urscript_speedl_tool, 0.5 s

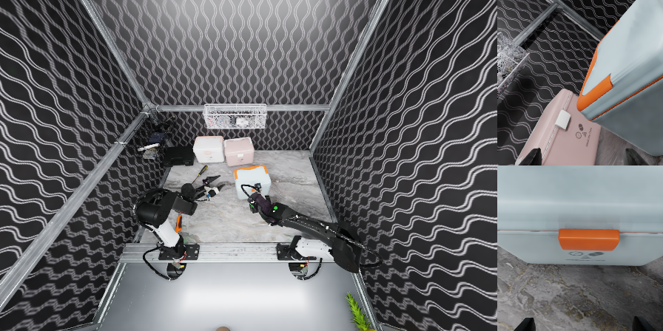R 49 752 360, -17 70 70, 97 0 23, 68. L -168 718 462, 84 -4 55, 35 81 -47, 61. Camera 879, 0 78 63, 100 0 0

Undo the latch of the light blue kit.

speedl(in_tool([0.000, 0.002, 0.001, -0.01, 0.00, 0.00]), a=5) # right
rq_move(76) # right
speedl(in_tool([0.033, 0.002, 0.028, -0.17, 0.28, 0.28]), a=5) # left
rq_move(97) # left
